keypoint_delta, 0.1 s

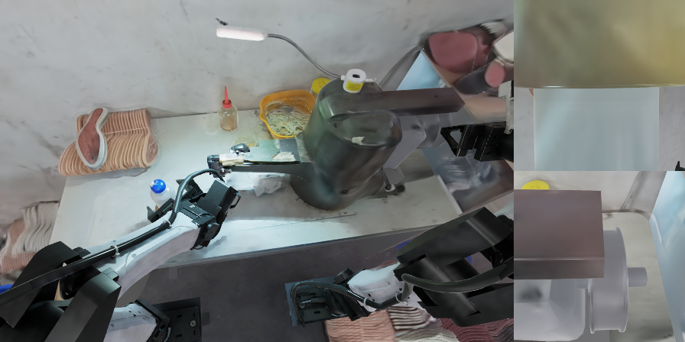R 455 395 334, -9 56 83, 99 -1 11, 92. L -223 596 264, -73 39 56, -61 -1 -79, 92. Camera 699, 2 87 50, 100 -3 0

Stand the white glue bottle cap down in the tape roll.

R500500500 L500500500525501533474500467
